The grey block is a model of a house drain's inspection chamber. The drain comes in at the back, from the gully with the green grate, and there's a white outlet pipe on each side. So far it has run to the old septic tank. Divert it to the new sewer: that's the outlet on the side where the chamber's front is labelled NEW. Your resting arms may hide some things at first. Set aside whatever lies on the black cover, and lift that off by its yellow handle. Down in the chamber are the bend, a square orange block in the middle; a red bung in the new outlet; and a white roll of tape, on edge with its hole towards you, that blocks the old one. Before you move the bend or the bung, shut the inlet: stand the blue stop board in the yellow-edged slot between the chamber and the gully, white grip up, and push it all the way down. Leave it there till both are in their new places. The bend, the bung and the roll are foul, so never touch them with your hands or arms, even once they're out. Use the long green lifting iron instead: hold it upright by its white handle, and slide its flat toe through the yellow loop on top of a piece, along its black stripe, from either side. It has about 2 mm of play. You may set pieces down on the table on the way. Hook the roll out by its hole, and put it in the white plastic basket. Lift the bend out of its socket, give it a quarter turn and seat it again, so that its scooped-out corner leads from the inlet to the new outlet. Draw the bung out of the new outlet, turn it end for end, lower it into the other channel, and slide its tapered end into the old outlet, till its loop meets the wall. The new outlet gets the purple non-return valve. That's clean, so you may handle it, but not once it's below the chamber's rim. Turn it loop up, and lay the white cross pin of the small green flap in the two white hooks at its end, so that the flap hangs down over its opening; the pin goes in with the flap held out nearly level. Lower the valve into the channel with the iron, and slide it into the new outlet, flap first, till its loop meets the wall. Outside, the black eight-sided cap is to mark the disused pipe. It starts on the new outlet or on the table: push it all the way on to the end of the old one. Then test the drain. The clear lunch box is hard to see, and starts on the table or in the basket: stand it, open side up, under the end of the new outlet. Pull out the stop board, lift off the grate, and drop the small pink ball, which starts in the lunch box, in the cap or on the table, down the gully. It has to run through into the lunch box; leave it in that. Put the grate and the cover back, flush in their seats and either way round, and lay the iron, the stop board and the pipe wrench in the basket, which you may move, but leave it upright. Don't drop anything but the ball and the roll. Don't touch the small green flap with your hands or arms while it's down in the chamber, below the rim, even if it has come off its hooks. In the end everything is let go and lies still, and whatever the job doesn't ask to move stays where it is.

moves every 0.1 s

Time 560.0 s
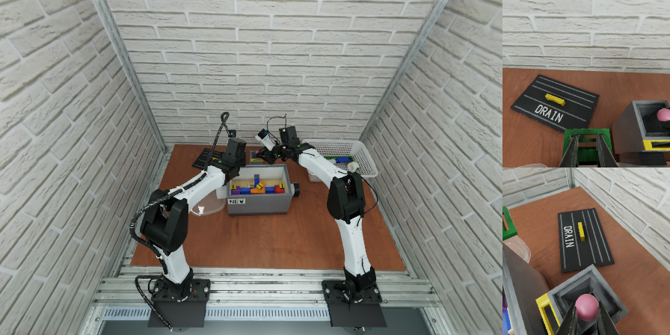C550 R511672417426553542550502586019 L486660406498549587600500503018

R491487505506499504500
R493488503505499503500
R496489502504500502500
R498492502
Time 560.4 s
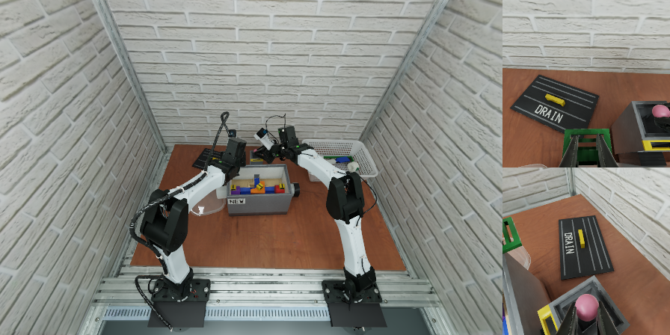C550 R509670418425550543550500587019 L486660406498549587600500503018

R500494501
R501496500
R501497500
R501497500
R501497500
R501497500
R501497500
R501497500
R501497500
R501497500
R501497500
R501497500
R501497500
R501497500
R501497500
R501497500
R501498500
R500498500
R500497500
R500497500
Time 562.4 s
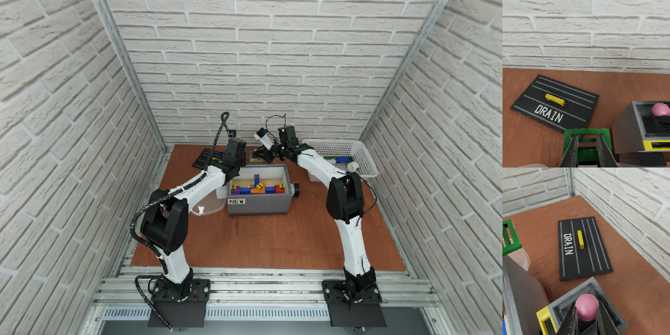C550 R509670418425550543550500587019 L486660406498549587600500503018

R500497500
R500497500
hold
hold
R500498500500499501518
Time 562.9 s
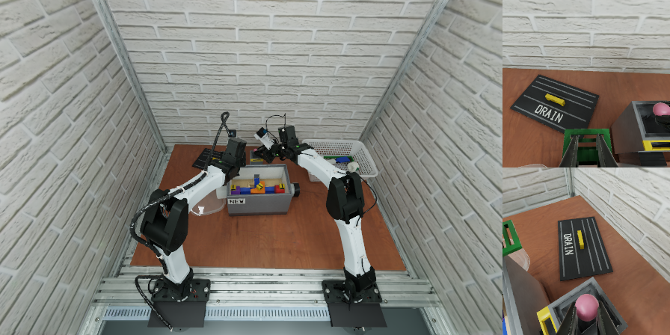C550 R509670418425550543550500587021 L486660406498549587600500503018

R500498500500499501518
R500499500500499501512
hold
hold
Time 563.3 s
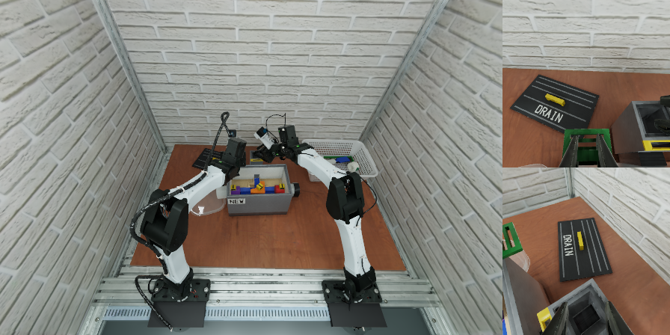C550 R509669418425549544550500587036 L486660406498549587600500503018

hold
L506501503499499502490
R499501498 L512501506497499503490
R506477495502500500500 L517495509497499502490
